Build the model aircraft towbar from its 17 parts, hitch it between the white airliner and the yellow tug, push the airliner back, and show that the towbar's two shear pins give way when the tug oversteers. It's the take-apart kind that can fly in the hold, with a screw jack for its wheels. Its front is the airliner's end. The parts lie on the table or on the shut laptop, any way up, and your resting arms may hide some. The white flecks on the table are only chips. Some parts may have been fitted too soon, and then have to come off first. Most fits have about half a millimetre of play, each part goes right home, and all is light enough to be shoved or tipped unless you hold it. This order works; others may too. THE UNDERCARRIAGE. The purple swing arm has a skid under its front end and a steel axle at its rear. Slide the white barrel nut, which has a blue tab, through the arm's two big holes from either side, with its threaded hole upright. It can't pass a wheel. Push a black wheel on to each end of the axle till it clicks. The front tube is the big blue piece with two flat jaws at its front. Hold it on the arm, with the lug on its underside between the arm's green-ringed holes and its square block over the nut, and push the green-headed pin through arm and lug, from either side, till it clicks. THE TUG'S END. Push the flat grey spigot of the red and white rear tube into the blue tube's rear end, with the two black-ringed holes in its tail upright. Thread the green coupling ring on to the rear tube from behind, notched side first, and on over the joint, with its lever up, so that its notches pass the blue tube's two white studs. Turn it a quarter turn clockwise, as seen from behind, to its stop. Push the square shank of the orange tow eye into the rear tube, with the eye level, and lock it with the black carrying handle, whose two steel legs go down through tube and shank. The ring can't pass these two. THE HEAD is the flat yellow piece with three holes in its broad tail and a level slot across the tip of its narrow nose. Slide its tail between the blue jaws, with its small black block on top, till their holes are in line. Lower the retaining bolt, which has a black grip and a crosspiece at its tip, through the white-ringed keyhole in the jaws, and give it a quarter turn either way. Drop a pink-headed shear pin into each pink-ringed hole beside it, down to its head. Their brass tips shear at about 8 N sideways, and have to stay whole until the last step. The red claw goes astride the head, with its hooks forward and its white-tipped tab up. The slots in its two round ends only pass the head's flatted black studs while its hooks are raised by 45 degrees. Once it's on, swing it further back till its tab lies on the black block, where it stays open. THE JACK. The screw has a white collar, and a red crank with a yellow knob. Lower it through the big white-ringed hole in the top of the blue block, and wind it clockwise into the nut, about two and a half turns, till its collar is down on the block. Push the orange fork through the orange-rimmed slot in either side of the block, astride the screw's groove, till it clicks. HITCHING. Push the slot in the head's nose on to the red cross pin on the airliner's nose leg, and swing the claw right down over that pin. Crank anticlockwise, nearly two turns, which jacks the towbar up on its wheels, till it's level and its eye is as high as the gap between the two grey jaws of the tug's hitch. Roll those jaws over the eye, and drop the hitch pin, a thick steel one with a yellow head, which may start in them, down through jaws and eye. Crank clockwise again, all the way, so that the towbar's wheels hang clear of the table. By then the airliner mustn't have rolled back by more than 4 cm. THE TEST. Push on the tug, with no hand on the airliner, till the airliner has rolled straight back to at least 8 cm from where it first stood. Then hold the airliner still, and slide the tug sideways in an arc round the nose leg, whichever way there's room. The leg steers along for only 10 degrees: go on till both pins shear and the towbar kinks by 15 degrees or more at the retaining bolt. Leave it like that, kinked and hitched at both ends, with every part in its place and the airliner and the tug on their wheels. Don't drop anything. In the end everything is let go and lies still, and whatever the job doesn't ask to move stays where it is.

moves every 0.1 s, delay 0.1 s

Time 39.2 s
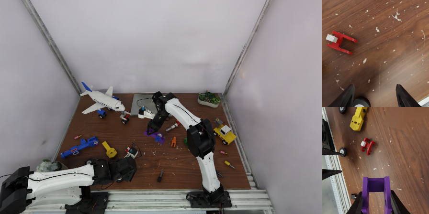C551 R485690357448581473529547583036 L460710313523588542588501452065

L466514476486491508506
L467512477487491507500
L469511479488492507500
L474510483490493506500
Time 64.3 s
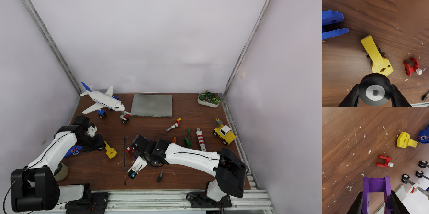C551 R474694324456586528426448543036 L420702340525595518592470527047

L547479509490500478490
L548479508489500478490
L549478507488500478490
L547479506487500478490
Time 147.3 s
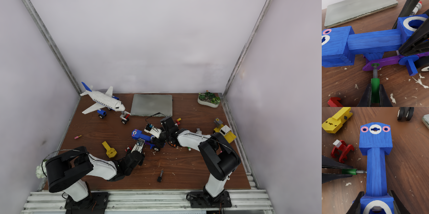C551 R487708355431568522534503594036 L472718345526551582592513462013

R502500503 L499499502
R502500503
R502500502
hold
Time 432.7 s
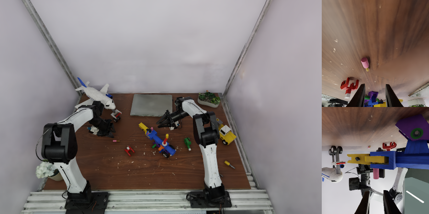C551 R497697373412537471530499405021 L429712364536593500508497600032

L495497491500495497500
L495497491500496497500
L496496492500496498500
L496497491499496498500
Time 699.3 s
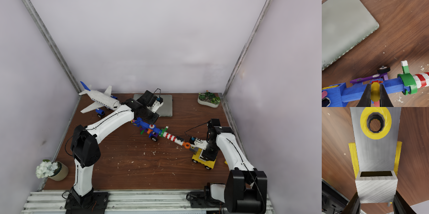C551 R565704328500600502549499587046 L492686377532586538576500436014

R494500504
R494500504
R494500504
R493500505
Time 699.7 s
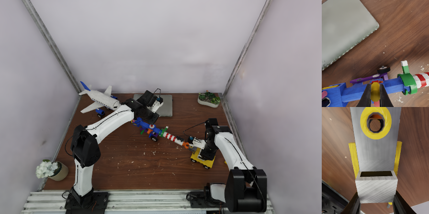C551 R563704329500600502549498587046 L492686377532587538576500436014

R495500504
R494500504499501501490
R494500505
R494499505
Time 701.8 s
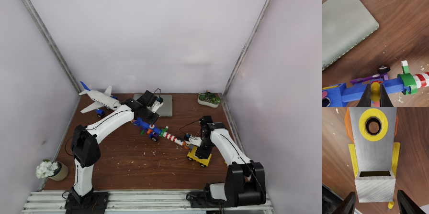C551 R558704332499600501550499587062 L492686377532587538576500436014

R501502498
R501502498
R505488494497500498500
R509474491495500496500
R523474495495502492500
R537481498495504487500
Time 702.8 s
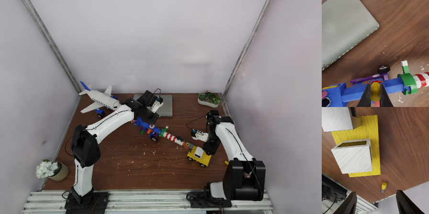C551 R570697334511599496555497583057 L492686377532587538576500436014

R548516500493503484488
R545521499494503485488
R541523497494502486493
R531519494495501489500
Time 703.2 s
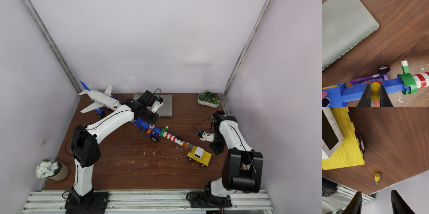C551 R583703334523596488560495580043 L492686377532587538576500436014

R525517491494500492495
R521515488494501493495
R519515486492501494500
R516514485492501495500
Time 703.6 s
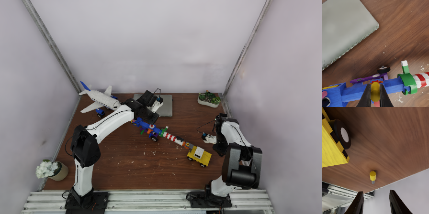C551 R589707332528595484562495578039 L492686377532587538576500436014

R514512487493500496500
R512510487494500496500
R511509487494500496500
R511509487494500497500
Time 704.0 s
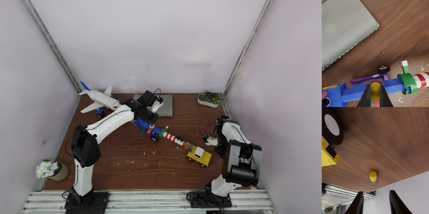C551 R591710331529594481563496578039 L492686377532587538576500436014

R511509486493500497500
R510509487493500497500
R508507488494499497500
R506505490495499497500
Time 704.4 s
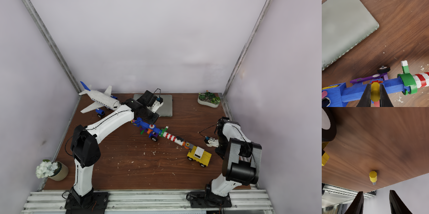C551 R593712330530593478564498577039 L492686377532587538576500436014

R505503490495499498500
R505503491496499498500
R505503490496499498500
R505503491496499498500
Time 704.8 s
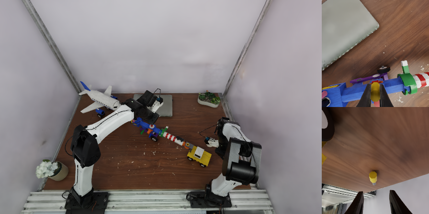C551 R593712329530593478564498577039 L492686377532587538576500436014

R504502492496499498500
R503501495497499499500
R501500497
R500500497
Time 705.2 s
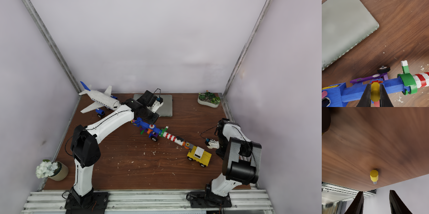C551 R595713328532591475563499578039 L492686377532587538576500436014

R499500498
R499500498
hold
hold
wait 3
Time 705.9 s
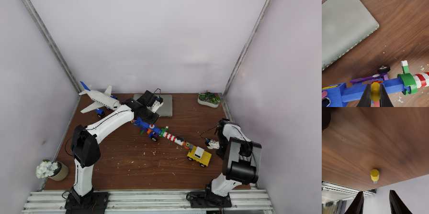C551 R595713327532591475563499578039 L492686377532587538576500436014

hold
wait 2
R503509501502500499500
R506516502503500498500
R507517504503500498500
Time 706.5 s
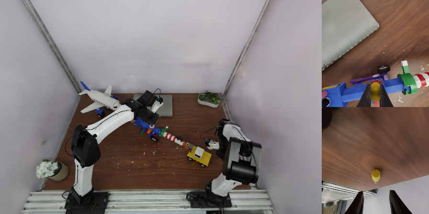C551 R594714326532591474563500578039 L492686377532587538576500436014

R508515506504500498500
R509512507504500498500
R508511504503500498500
R507510503503499498500
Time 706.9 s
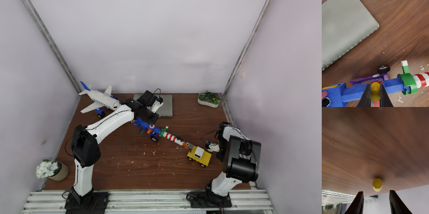C551 R596719325531591474564500577039 L492686377532587538576500436014

R505507504503499498500
R504506503
R504505503502500498500
R504506501501500499500
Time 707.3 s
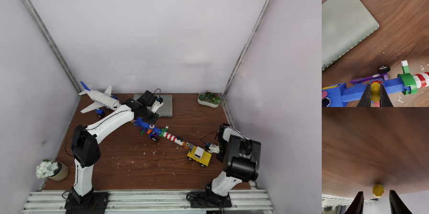C551 R596721324532591474563500577039 L492686377532587538576500436014

R504506501
R504504501
R503502503
R503501504
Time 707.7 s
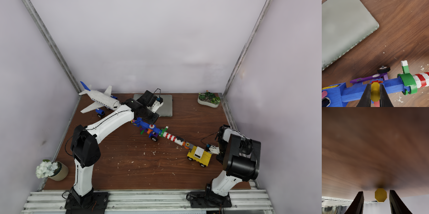C551 R597722323531591473564501577039 L492686377532587538576500436014

R503501505
R503500504
R503500504
R502500503501500499467
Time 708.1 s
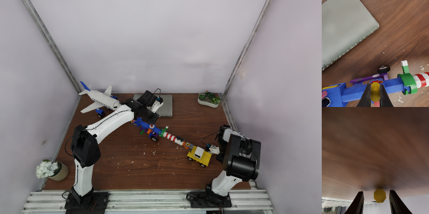C551 R597723324532591473564500577039 L492686377532587538576500436014

R502500502500500499467
R501500501500500499485
R501500501500500500492
R500500501500500500492
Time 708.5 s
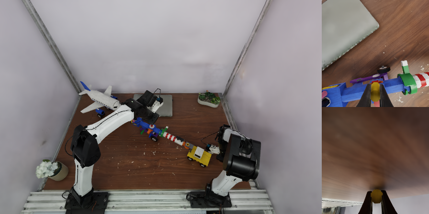C551 R597723324532591474563500577014 L492686377532587538576500436014

R500500501500500500492
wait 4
R498485497498500501490
R497470492495500502490
R497458494497501501490
R498451496499501499490
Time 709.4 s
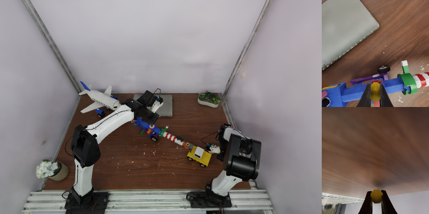C551 R598718324532590472563502577014 L492686377532587538576500436014

R494453501505504494490
R490458505510507490490
R485467510514509487490
R483473514518510485490
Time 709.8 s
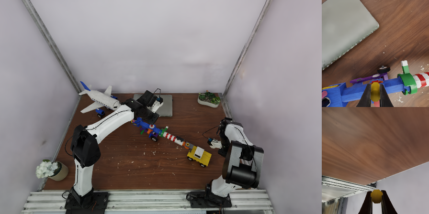C551 R595706327538590478565491575014 L492686377532587538576500436014

R482478516521511485490
R482480516523512486490
R482482515525513488490
R482484513526513489490
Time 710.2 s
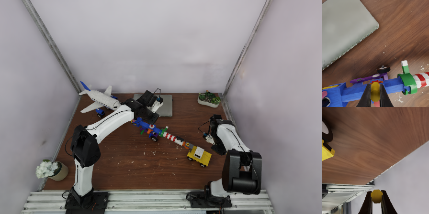C551 R589702332547588491567471569014 L492686377532587538576500436014

R481484513527513491490
R480484513528512492490
R480484513529512495490
R480484512530512496490
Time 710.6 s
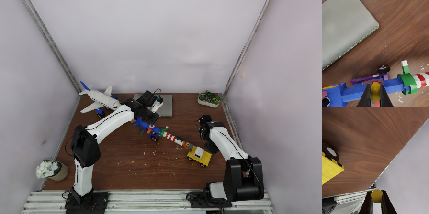C551 R581698336554584506568452555014 L492686377532587538576500436014

R480483511530512498490
R479483511531511500490
R480483510531511502490
R479483509531511504490
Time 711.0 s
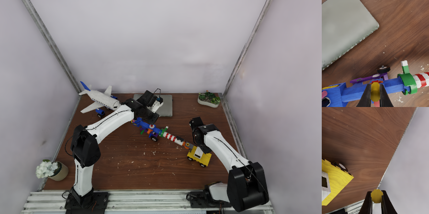C551 R574695339557580522570440538014 L492686377532587538576500436014

R479482508531510505490
R478482507531510507490
R479482506531510509490
R479482506531510510490
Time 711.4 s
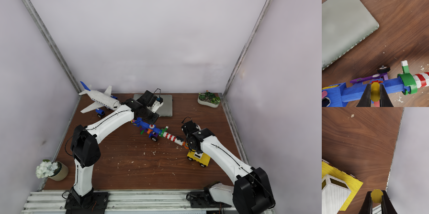C551 R565692340555575538574436519014 L492686377532587538576500436014

R479482505530509512490
R478482504530508513490
R479481503529508515490
R479481502529508516490
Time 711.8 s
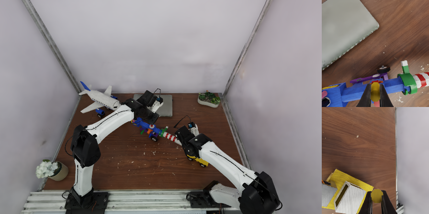C551 R558688340549569553581441502014 L492686377532587538576500436014

R479481502528508518490
R479481501527508519490
R480481500526507521490
R480481499526507522490
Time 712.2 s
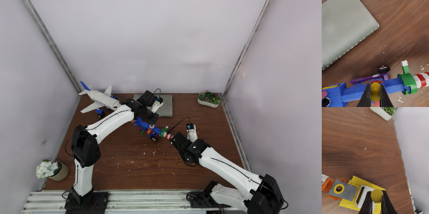C551 R550685340541564565588455488014 L492686377532587538576500436014

R481481497525506523490
R480481497524506524490
R479482498523505525490
R480483499521505525490
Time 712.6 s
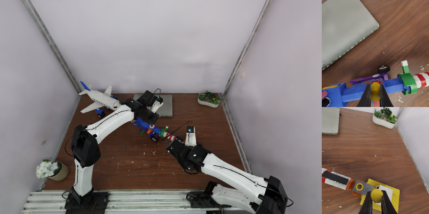C551 R543682338531558575595475480014 L492686377532587538576500436014

R485485501517505521490
R492492503513504515490
R498498504510504510490
R500501504508503508490
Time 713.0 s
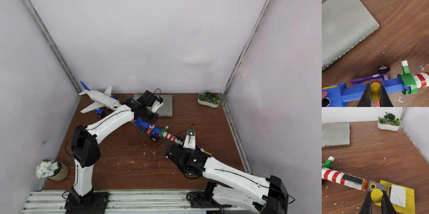C551 R538681337524554581597492476014 L492686377532587538576500436014

R499500504507502507490
R499499504507502507490
R499499504507502506490
R500500504507501506490
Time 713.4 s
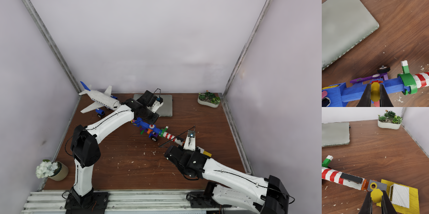C551 R538684337524553581597494476014 L492686377532587538576500436014

R500498504507501506490
R500495504506501505490
R498492504506501505490
R499492503505501504490
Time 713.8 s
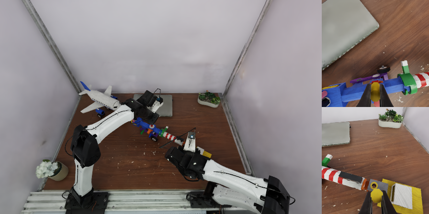C551 R538686337522553582597496476014 L492686377532587538576500436014

R500492503505502504490
R500492503505502504490
R500493502505502503490
R500494502504501502490
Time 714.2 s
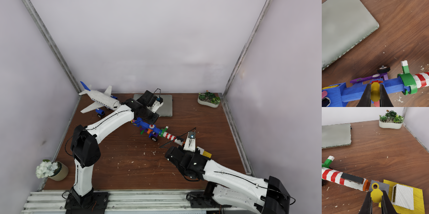C551 R538685338522551583597498476014 L492686377532587538576500436014

R501497501502501501490
hold
hold
hold
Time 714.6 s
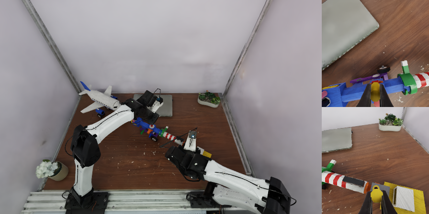C551 R538684338522550584597500475014 L492686377532587538576500436014

hold
R501502505500500501490
R501503509
R500502509
R497502508
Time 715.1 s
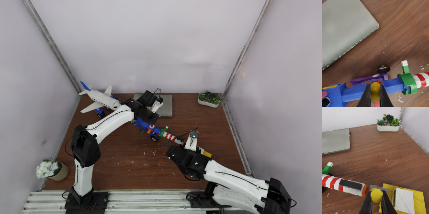C551 R540684340524548584596500472014 L492686377532587538576500436014

R495503508499496501490
R496506508498496501490
R495505506498496501490
R494505505498496501490
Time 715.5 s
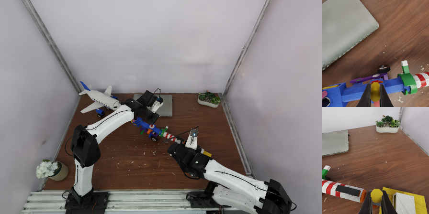C551 R541685342525548584596500472014 L492686377532587538576500436014

R494506505498496501490
R495506503498497501490
R494505502498497501490
R493503501498497501490
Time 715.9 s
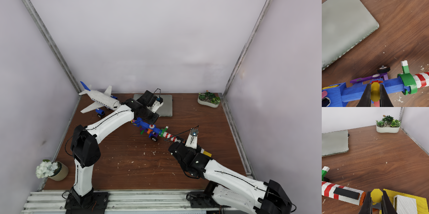C551 R541686343524548585596501472014 L492686377532587538576500436014

R494504501497497501490
R494504501497497501490
R494504501497497501490
R495503501498497500490
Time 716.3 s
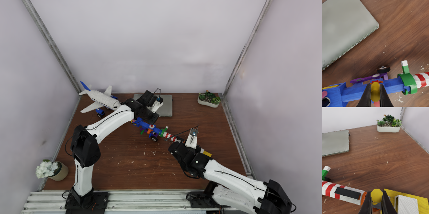C551 R540686343523548584596501473014 L492686377532587538576500436014

R497501500
hold
hold
hold
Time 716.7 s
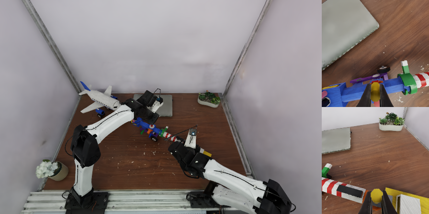C551 R539687343521550584597500475014 L492686377532587538576500436014

hold
R500500500
R500502500
R501503500
R501505500
R501506500
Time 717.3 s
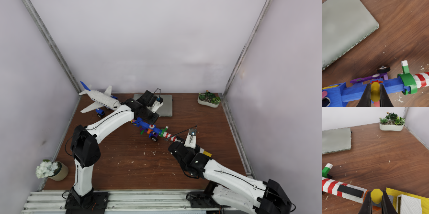C551 R539687343521550584597501475014 L492686377532587538576500436014

R501506500
R501507500
R501509500
R500510500
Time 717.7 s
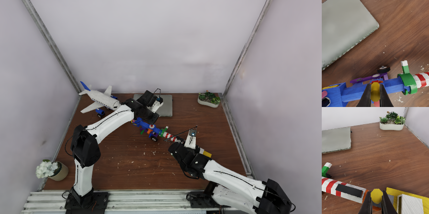C551 R539688343521550584597501475014 L492686377532587538576500436014

R500510500
R500510500
R500509500
R500509500
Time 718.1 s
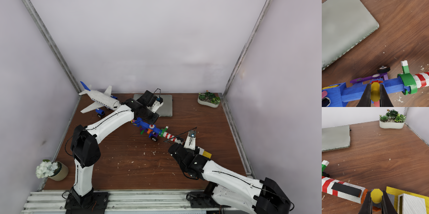C551 R539691343521550584597501475014 L492686377532587538576500436014

R500509500
R500510500
R500510500
R500510500
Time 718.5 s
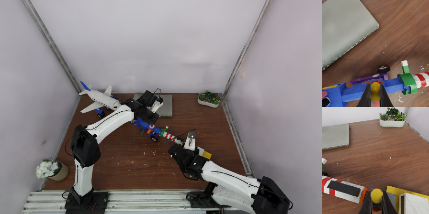C551 R539694343521550584597501475014 L492686377532587538576500436014

R500509500
R500506500
R500504500
R500502500
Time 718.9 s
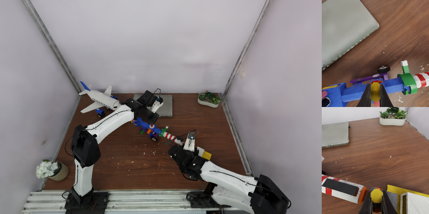C551 R539696343521550584597500475014 L492686377532587538576500436014

R500502500
R500502499
R500502499
hold
hold
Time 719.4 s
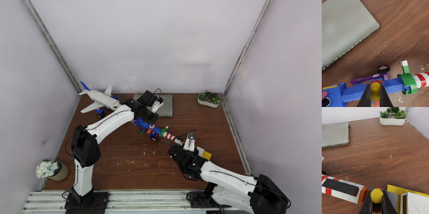C551 R539696343521550584597500475014 L492686377532587538576500436014

hold
hold
hold
R501500500500501500518
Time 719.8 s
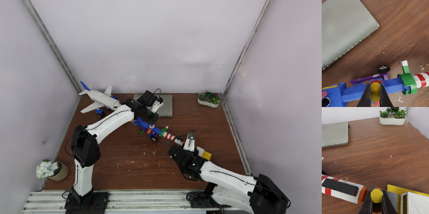C551 R539696343521550584597501475014 L492686377532587538576500436014

R501500500500501500518
R501500500500500499514
hold
hold
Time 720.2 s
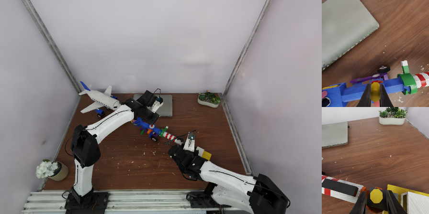C551 R539697343522550584597501475031 L492686377532587538576500436014

hold
R503497487498502498500
R506494473497504497500
R512487466497508498500
R520479466498513501500
R522483476499512501500
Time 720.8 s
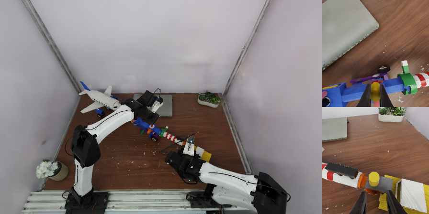C551 R539695336523552582596498474031 L492686377532587538576500436014

R525496481500515502513
R526508484500517504513
R519507489501513503507
R516509491501510502509
